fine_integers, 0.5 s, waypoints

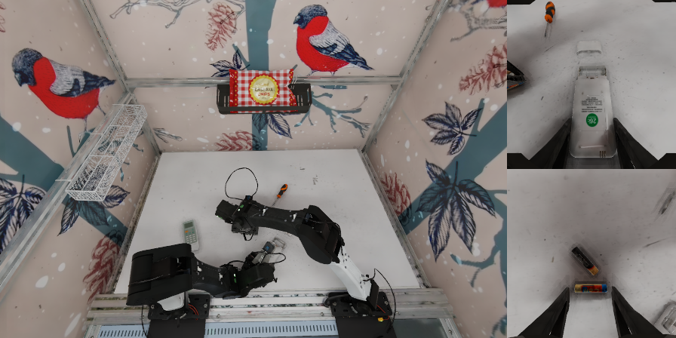R 283 79 20, 33 -6 -94, -14 -99 1, 55. L 146 5 16, 60 -47 -65, -63 -78 -1, 54. Camera -117 55 875, 64 -1 -77, -1 -100 0
28273,7907,1964,30536,-2123,5333,5512,14555,534,1625,24778,-8769,11476,5435

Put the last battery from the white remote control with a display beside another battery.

27231,4921,6964,30562,-4010,3954,7998,14776,557,1637,24805,-8706,11598,3982
